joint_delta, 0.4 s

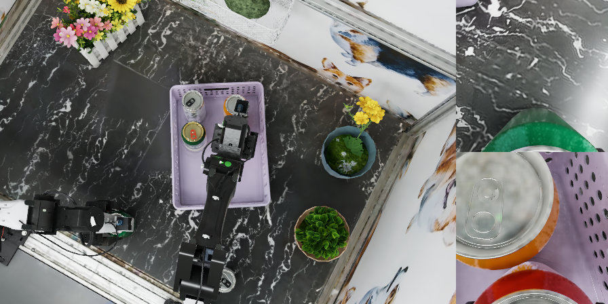R joints 14 116 88 -26 0 1, 501 -166 83, 54 16 -83, 28 -96 0, 70. L joints -65 80 45 -20 0 0, 143 -10 80, 23 -51 -83, -91 -42 0, 66. Camera 216 -291 1483, 16 9 -98, 47 -88 0

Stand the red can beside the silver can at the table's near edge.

R500500500500499500455 L500502503497501499513
